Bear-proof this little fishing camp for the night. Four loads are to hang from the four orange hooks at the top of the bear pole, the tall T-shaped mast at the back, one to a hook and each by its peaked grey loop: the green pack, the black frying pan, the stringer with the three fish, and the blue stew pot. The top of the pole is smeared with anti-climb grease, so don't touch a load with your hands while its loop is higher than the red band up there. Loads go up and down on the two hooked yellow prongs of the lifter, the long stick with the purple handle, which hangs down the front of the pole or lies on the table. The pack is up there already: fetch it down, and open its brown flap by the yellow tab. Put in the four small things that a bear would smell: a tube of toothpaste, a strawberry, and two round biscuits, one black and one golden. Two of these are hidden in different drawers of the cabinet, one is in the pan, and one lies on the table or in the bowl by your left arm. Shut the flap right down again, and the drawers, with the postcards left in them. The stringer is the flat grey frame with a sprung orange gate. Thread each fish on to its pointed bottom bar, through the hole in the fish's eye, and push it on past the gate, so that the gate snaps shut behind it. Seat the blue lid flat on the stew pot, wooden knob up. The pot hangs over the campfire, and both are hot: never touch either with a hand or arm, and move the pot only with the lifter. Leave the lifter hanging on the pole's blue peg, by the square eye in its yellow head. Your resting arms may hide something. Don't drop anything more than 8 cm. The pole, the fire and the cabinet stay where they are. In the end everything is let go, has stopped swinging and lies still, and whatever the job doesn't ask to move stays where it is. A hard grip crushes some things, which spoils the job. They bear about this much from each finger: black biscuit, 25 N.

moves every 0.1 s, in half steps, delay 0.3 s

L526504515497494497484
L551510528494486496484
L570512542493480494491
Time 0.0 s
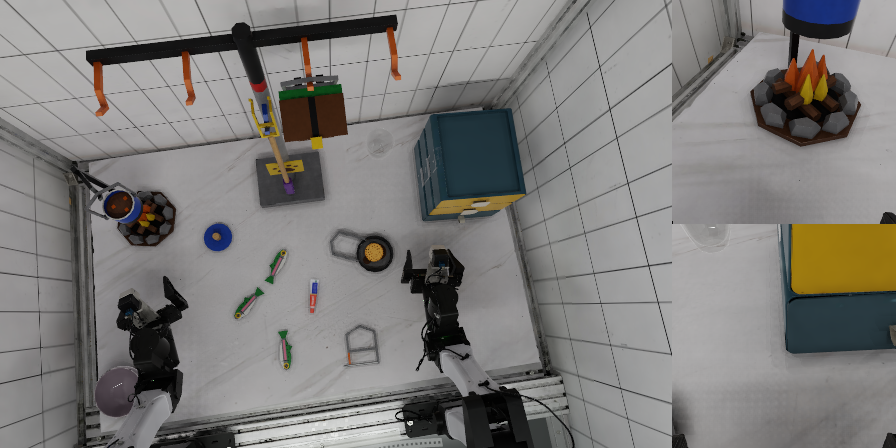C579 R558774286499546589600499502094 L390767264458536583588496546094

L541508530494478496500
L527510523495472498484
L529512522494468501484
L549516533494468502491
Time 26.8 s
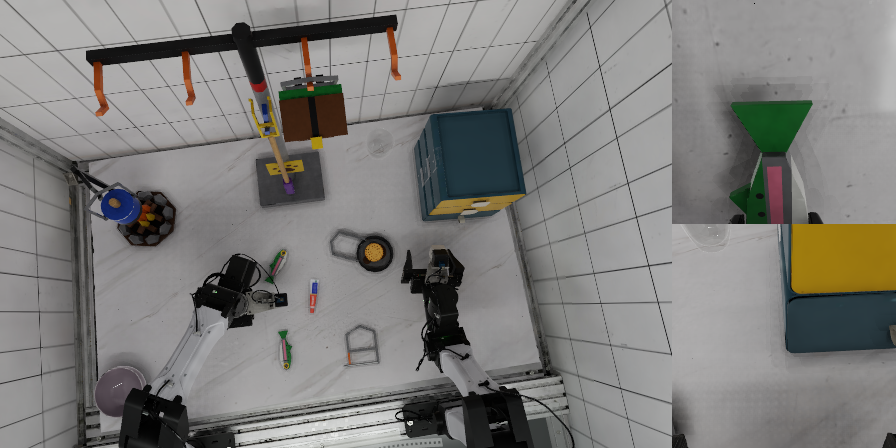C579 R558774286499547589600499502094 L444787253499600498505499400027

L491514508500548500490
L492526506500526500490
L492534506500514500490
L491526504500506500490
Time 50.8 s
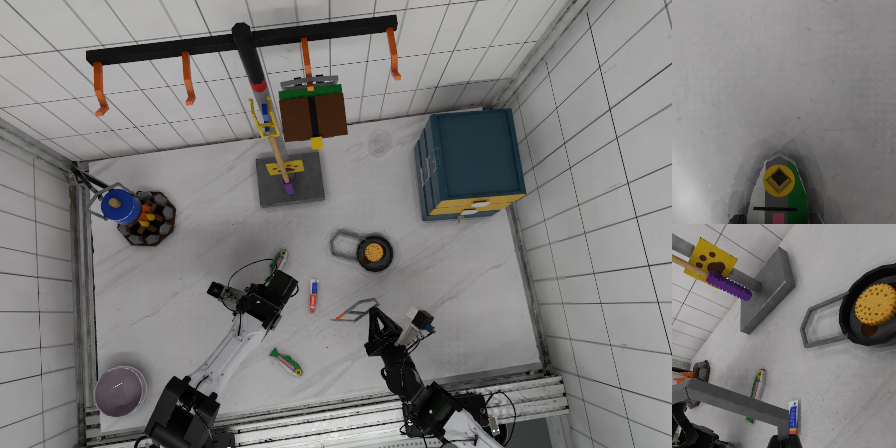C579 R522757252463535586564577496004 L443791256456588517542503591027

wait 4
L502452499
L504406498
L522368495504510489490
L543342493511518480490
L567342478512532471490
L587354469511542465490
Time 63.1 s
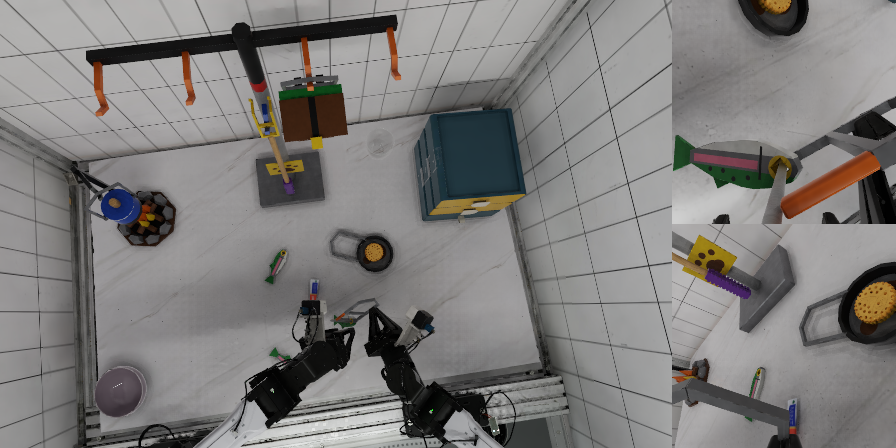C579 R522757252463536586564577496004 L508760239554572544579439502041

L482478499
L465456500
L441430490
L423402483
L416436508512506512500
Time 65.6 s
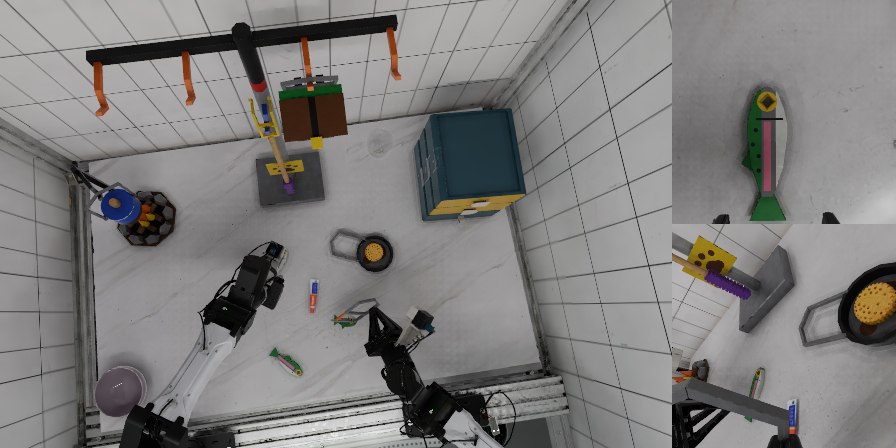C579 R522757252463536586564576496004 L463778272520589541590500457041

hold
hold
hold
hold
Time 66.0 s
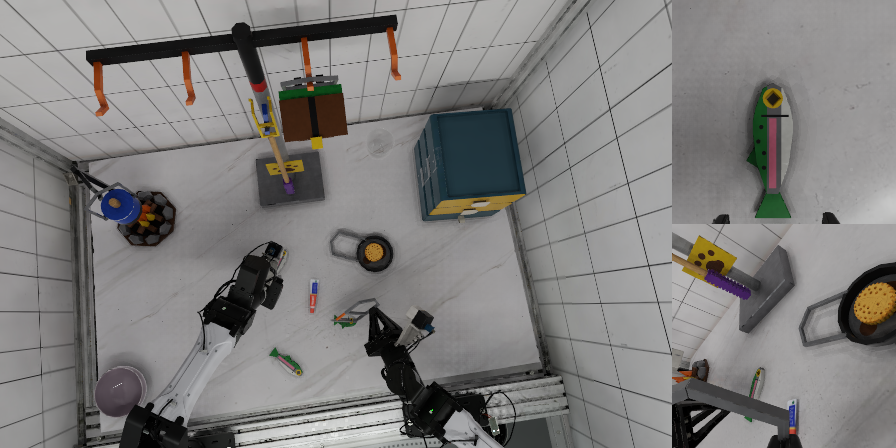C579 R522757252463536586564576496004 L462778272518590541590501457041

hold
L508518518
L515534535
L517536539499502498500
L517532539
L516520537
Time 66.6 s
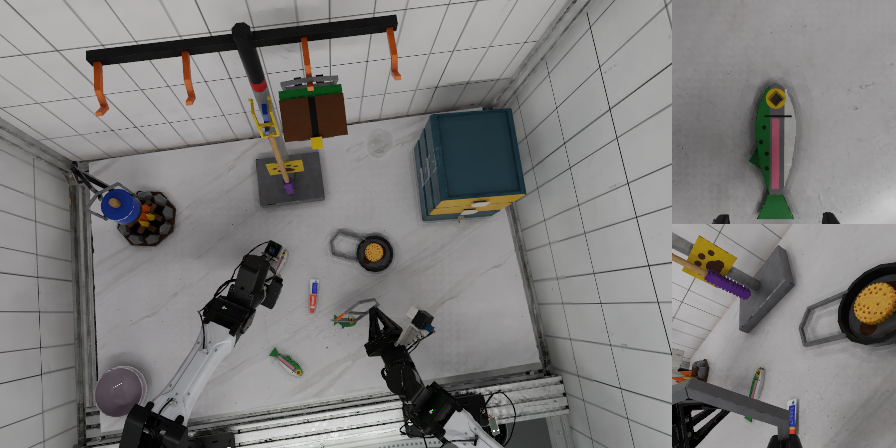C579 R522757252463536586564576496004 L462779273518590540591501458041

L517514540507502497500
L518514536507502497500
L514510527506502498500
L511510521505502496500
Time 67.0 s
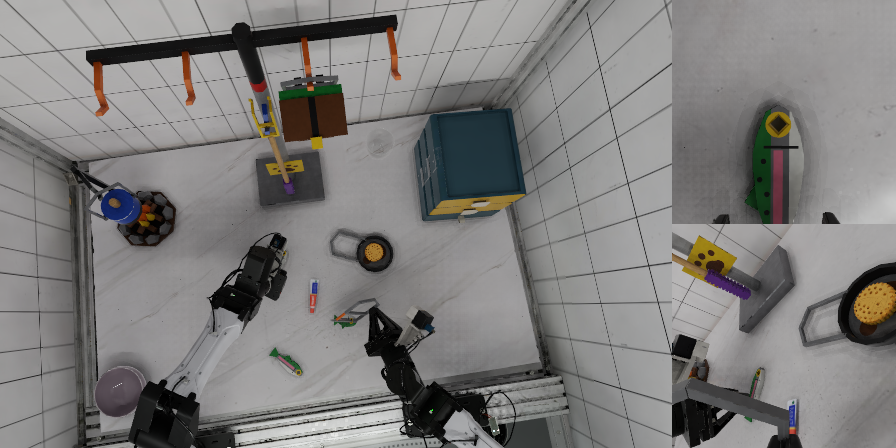C579 R522757252463536586564576496004 L463786277517591538591501458041

L510508518505502496500
L509512516505502496500
L508516514
L507518512
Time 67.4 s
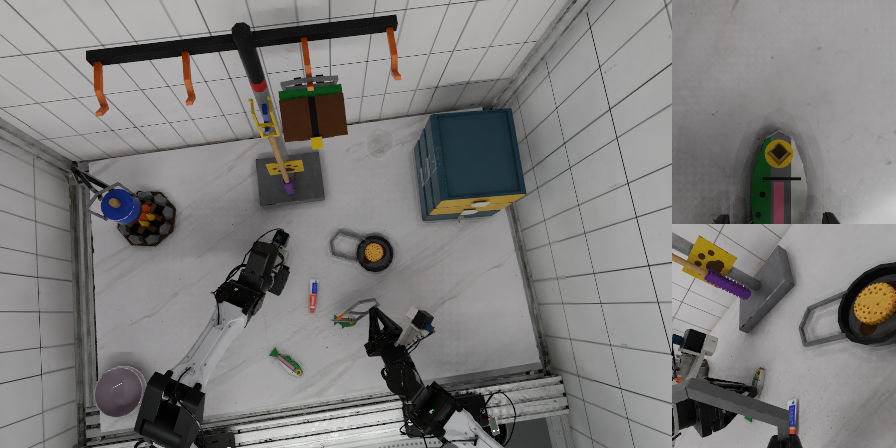C579 R522757252463536586564576496004 L464788280517591539591501458041

L507514510
L505510507
L504506505
L504506505
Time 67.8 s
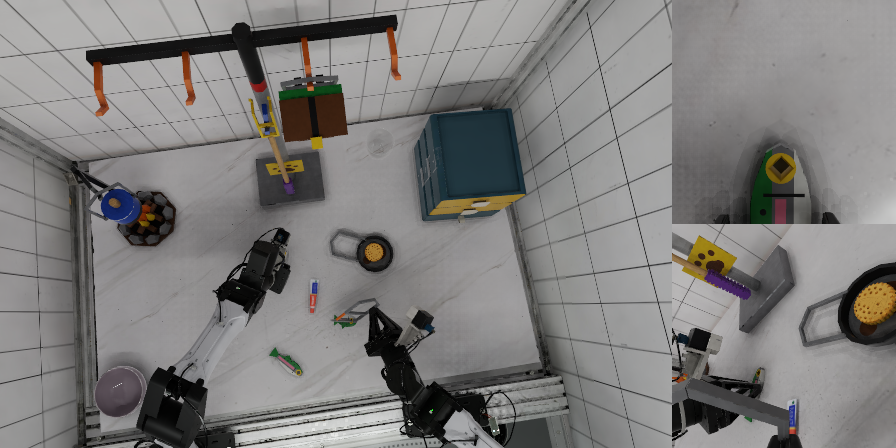C579 R522757252463536586564576496004 L464790281517590540591501458041

L503506503
L503506503
L503506501
L503506501
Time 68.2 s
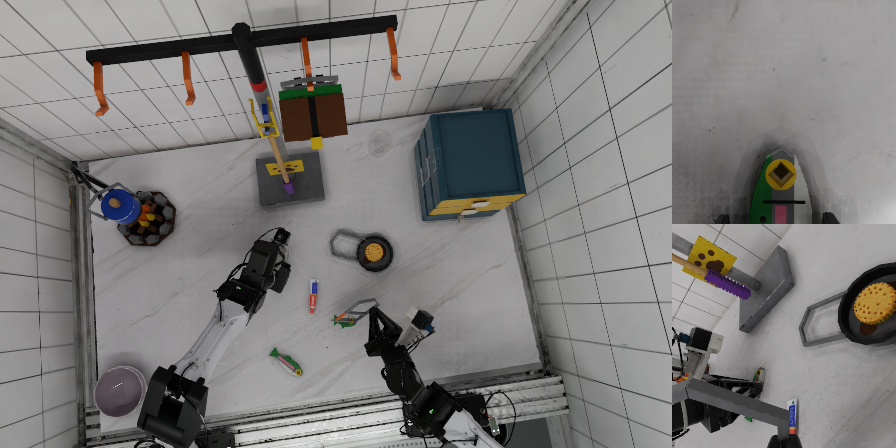C579 R522757252463536586564576496004 L464790282518590540591501458041

L504504498
L503504497
L503502497
L501502497
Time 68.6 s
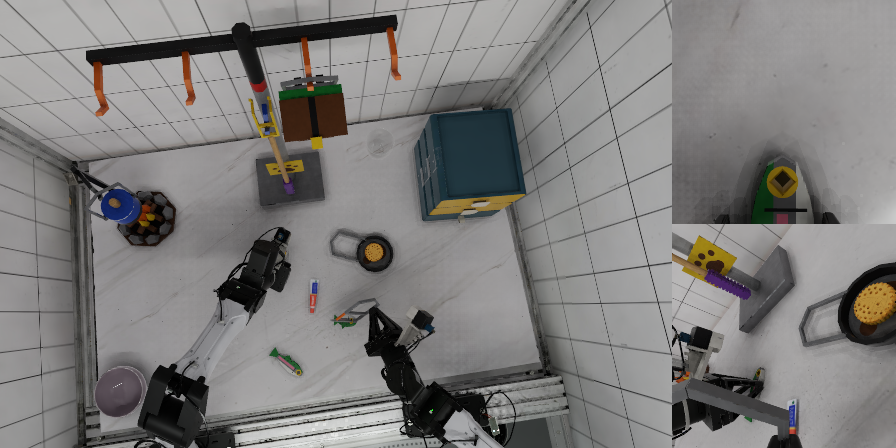C579 R522757252463536586564576496004 L465791282518589541590501457041

L500502496
hold
hold
hold
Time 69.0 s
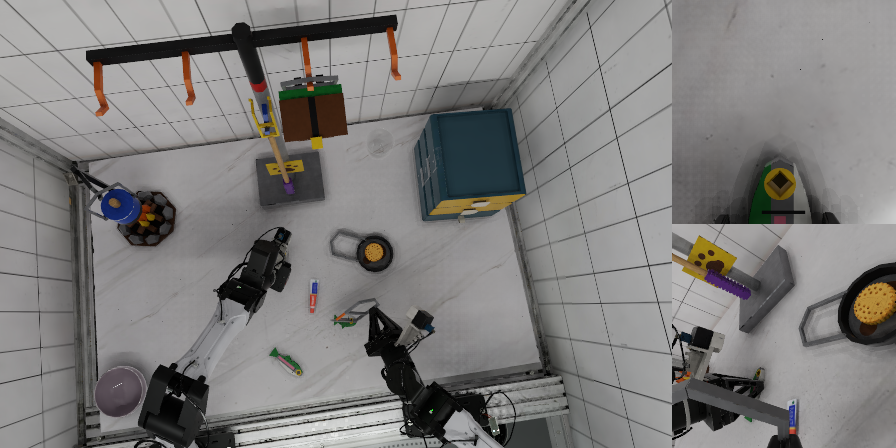C579 R522757252463536586564576496004 L465791282519589541590501457041

hold
L500500500498500501477
L500500500500500500477
L500500500500500500486
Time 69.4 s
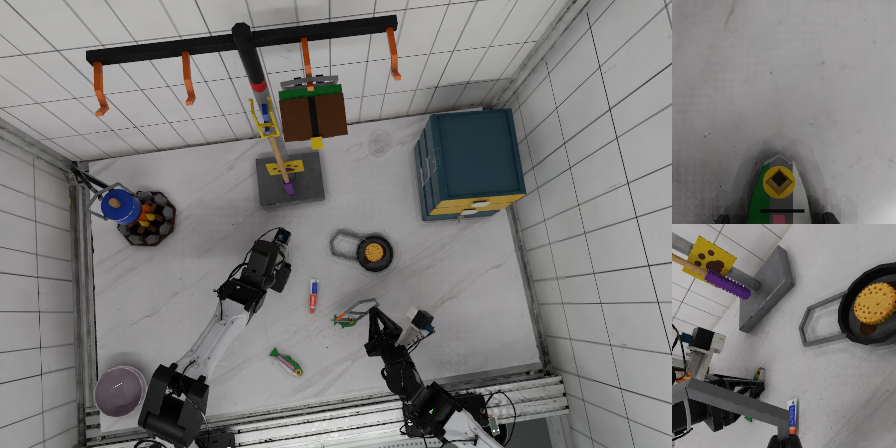C579 R522757252463536586564577496004 L465791282519589541590501457041

L500500500500500500491
L500500500500500500491
L500500500500500500491
hold
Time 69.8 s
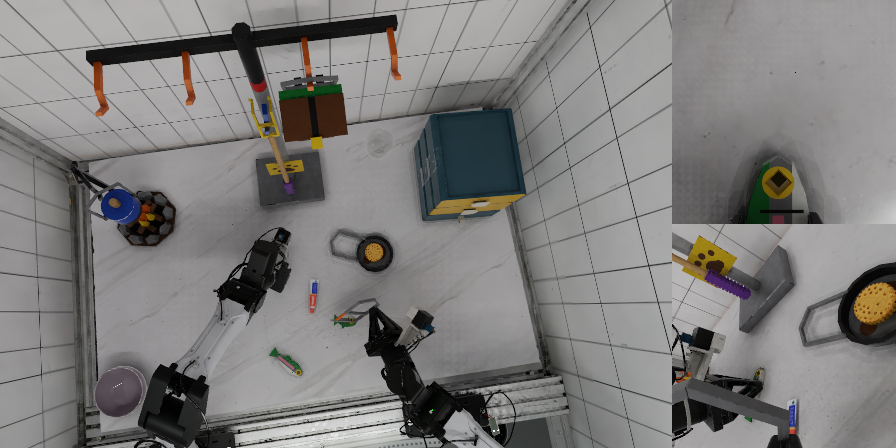C579 R522757252463536586564577496004 L465791282519589541590501457027

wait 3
L499458498
L500416500
L508378488500500496490
L518346481506498489490
L534332463510496478490
L545340448512492471490
L560360431507492466490
L564380416503492462490
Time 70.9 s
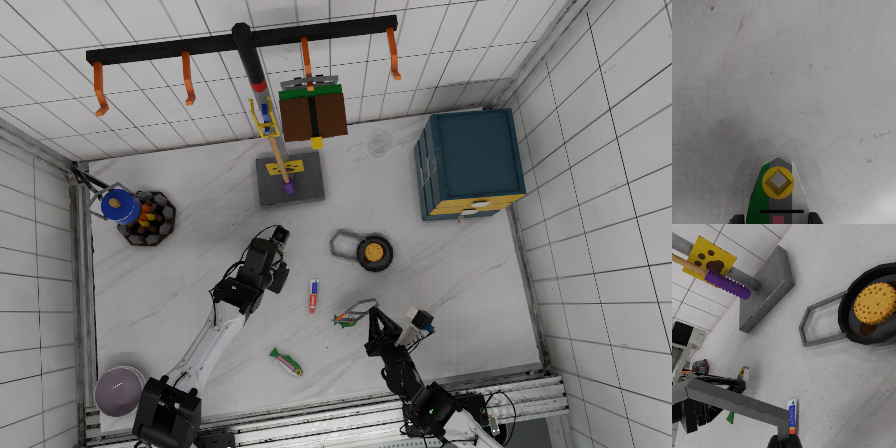C579 R522757252463536586564577496004 L465780280519590539591499457027

L563398410499492457490
L565402407497492453490
L565414413497492453490
L567422423499492452490
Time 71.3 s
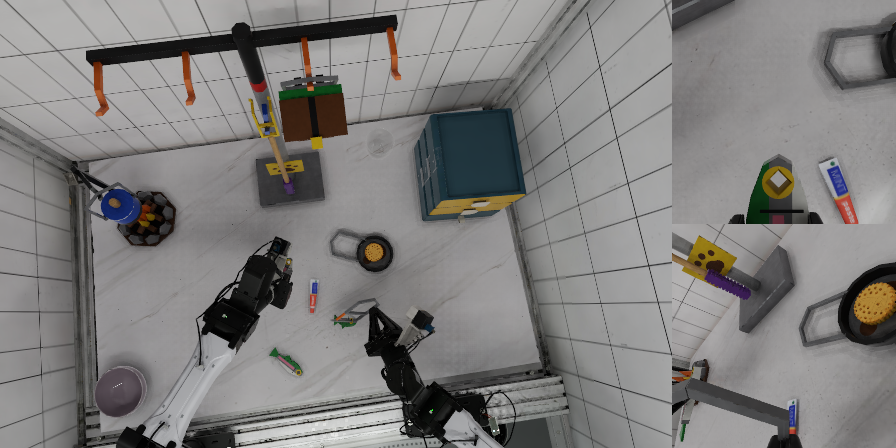C579 R522757252463536586564577496004 L473760271531584544591488459027

L561434435500494454490
L559448440499494457490
L556454448500496459490
L552456454501498462490
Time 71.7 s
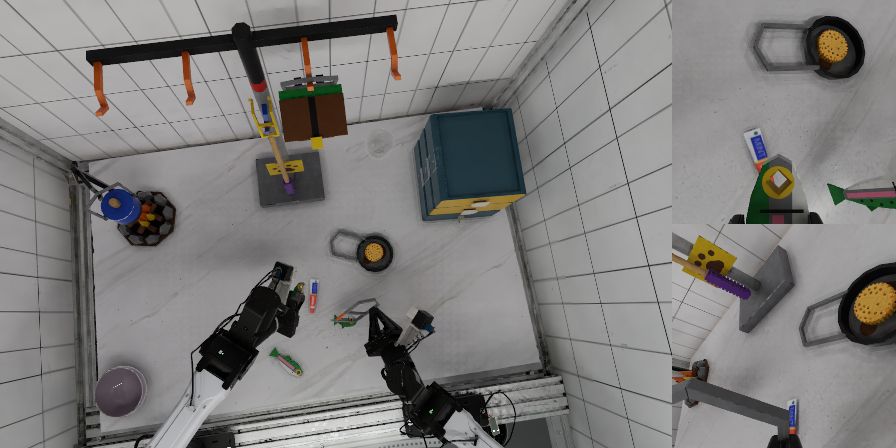C579 R522757252463536586564577496004 L482752257545578542588469463027

L545456463502498464490
L534454479505498472490
L530456485507498475490
L529458486508498477490
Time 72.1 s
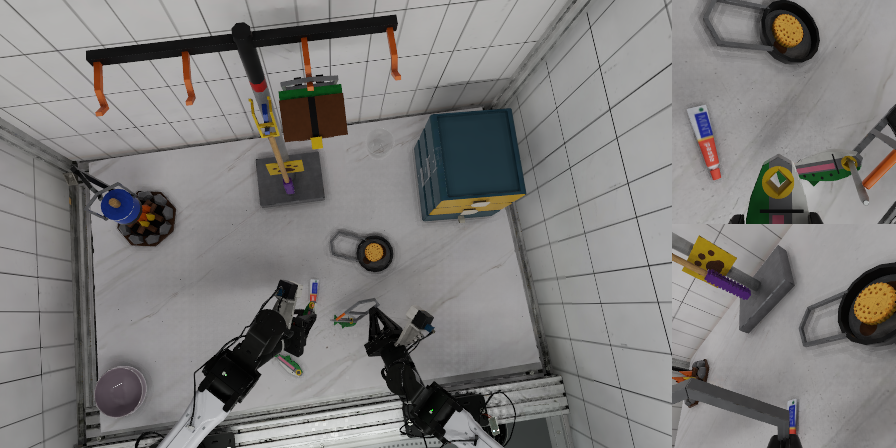C579 R522757252463536586564577496004 L488751247555573540583455466027

L527464482506500478490
L525464483507500480490
L524462485507500480490
L522462486507500482490
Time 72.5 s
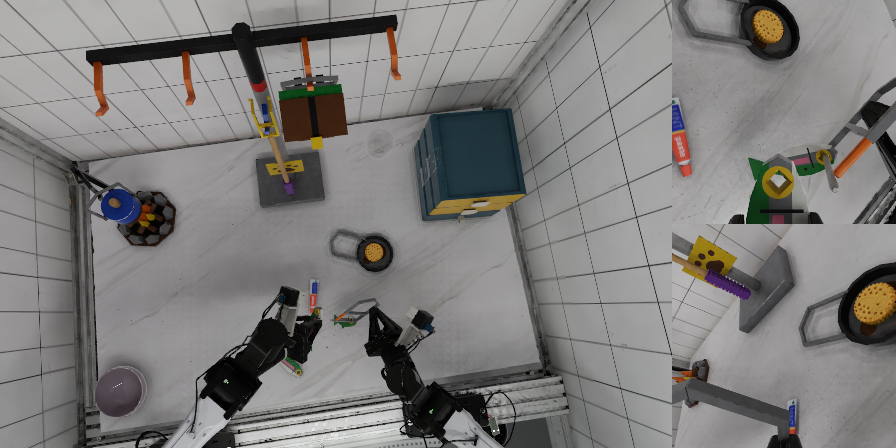C579 R522757252463536586564577496004 L491751244560570539580449468027

L522462486507502482490
L521462489508502483490
L517462493508502483490
L515460496509500485490
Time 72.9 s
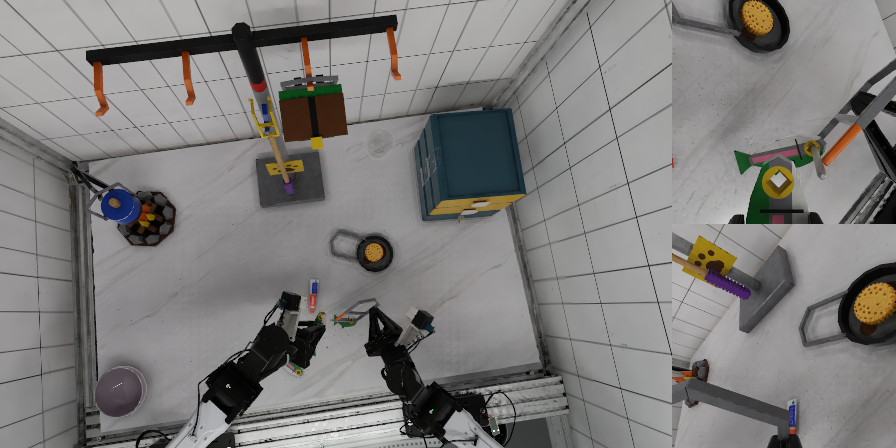C579 R522757252463536586564577496004 L493752242563568538578445469027

L512460497508500488490
L513460499509500490490
L511460500509500490490
L511460500509502490490
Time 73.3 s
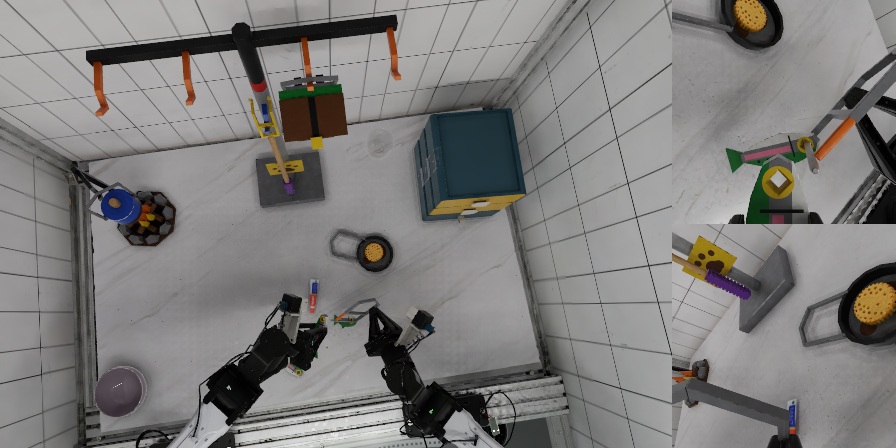C579 R522757252463536586564577496004 L494752241565566538576443469027

L509464501509500492490
L507474501506500493490
L505486502
L502496504
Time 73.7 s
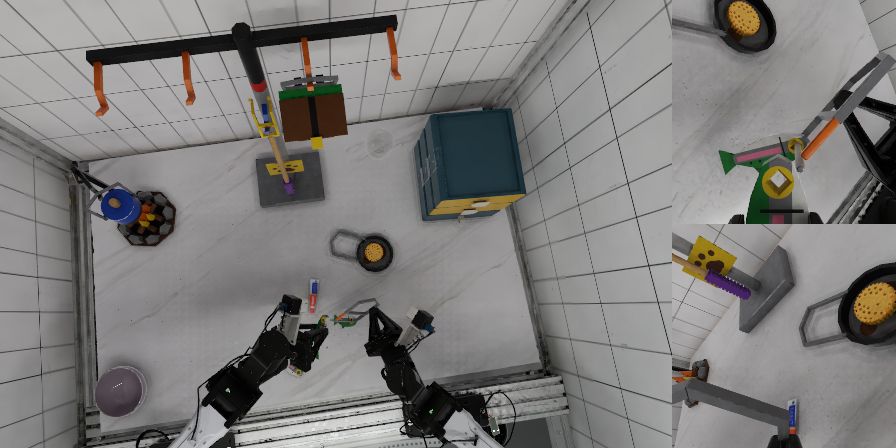C579 R522757252463536586564577496004 L495750241566564539575442468027

hold
hold
L505502502501502502490
L511504500
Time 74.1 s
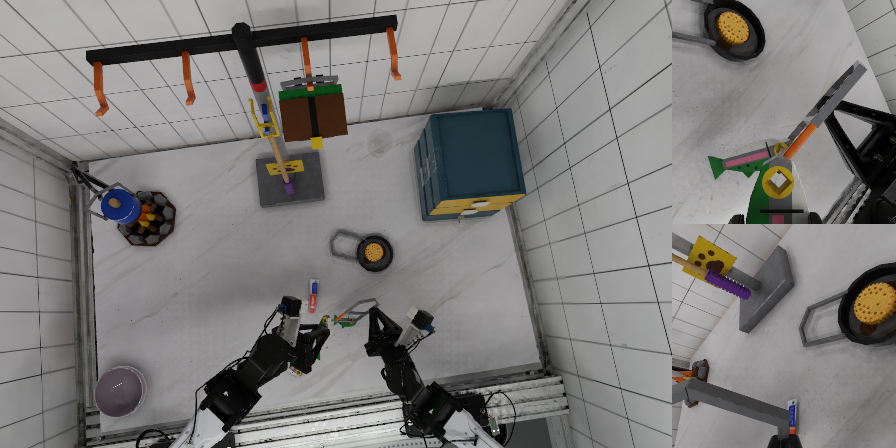C579 R522757252463536586564577496004 L496748240568562540573441467027

L513506499499504503490
L511508500
L506510504
L503514503
L503514501
L503512501
L502506499
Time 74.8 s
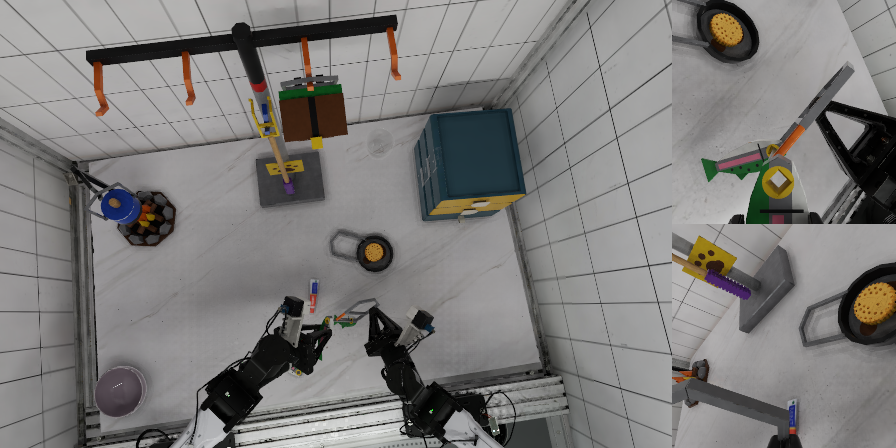C579 R522757252463536586564577496004 L497747240568561540573440466027

hold
hold
hold
L499504498
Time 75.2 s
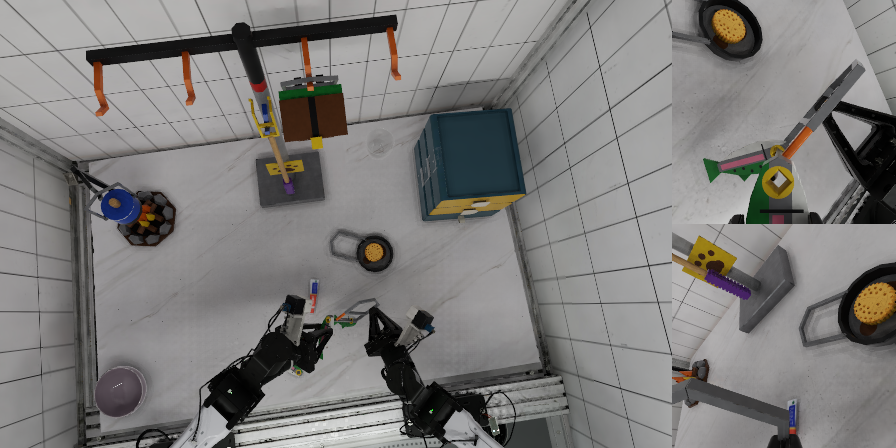C579 R522757252463536586564577496004 L497748241568562539573441467027

L499504498
hold
hold
hold
hold
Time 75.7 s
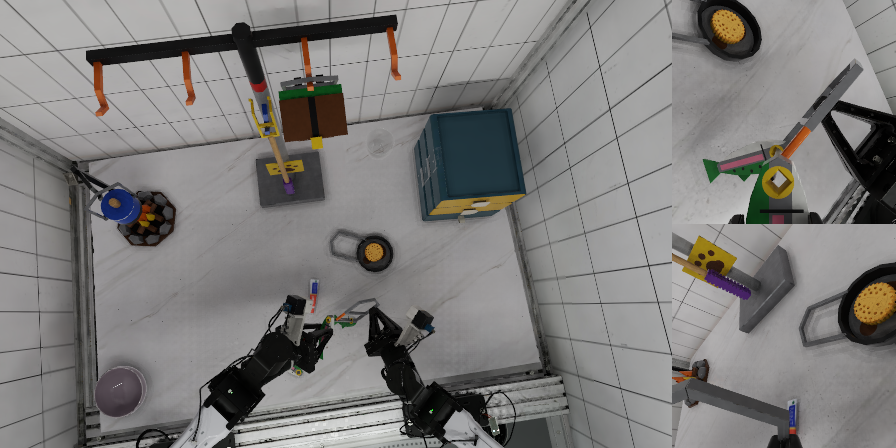C579 R522757252463536586564577496004 L497748241568562539573441466027

L500504500
L500510500
L500514500496500502490
L500518500
L499518498496500502490
L499516498497500503490
L499512498
L499512498
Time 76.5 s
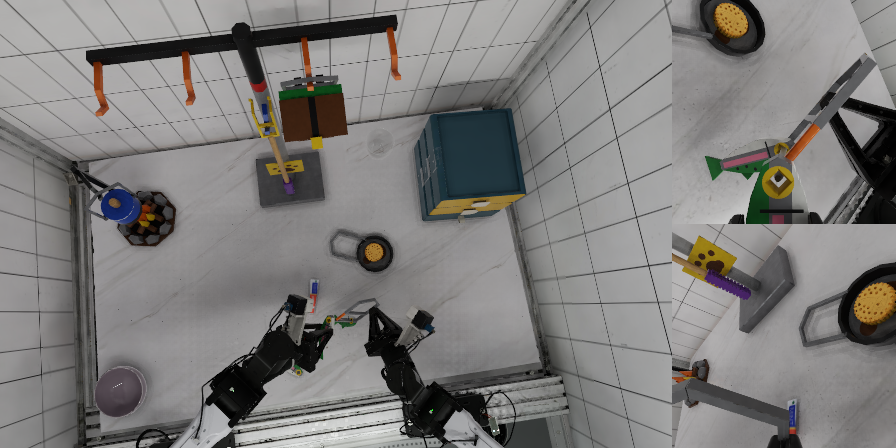C579 R522757252463536586564577496004 L497750240567564538574442467027

L504510498
L510510498
L514512498498502501490
L512508502
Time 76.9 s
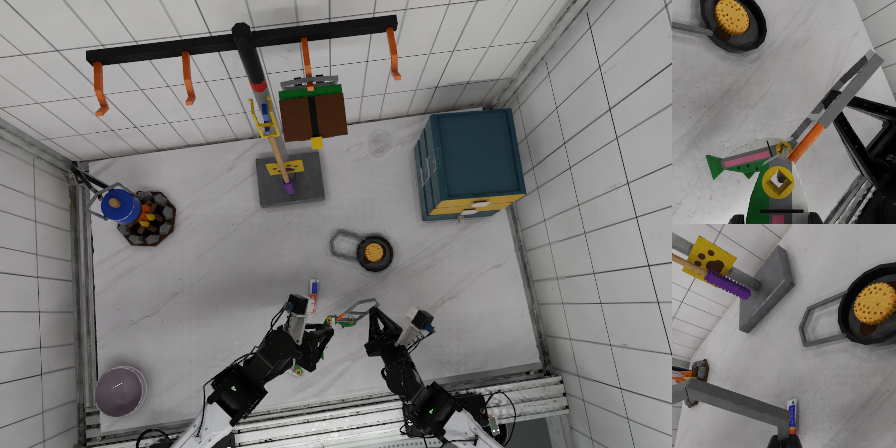C579 R522757252463536586564576496004 L498751240567564537574442467027

L507502501
L503498503
L503498503
L503498503
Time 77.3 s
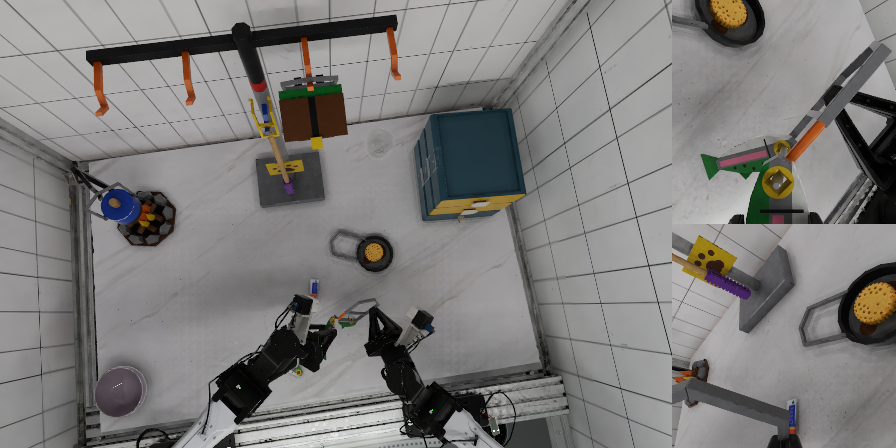C579 R522757252463536586564576496004 L499753240567565536574442467027

L503498501
L501498502
L501496502
L501496502
L501498502
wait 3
L509512501
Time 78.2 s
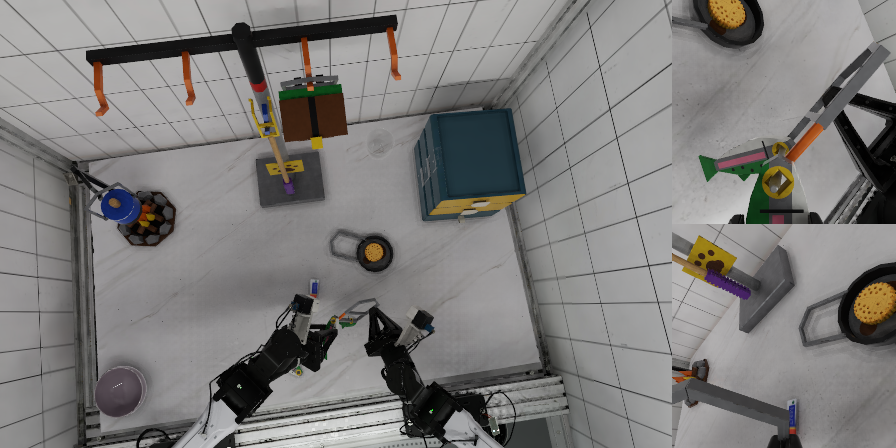C579 R522757252463536586564576496004 L500752240567565536574442467027

L517522499504498498490
L523532499
L523534497505498496490
R497500497 L520530496
R497500497 L512522497
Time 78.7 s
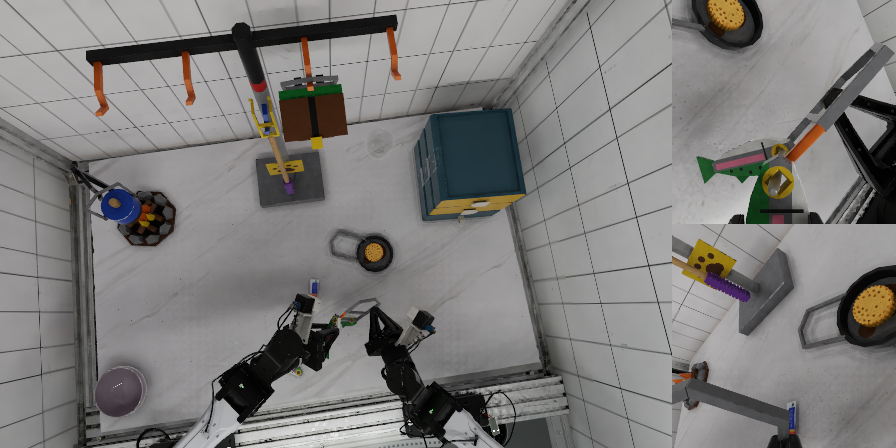C579 R522757252464535586564576496004 L501754240567564537574442467027

R497500499 L510518498502498499490
L510520498502498499490
L510522498504498498490
L512522497
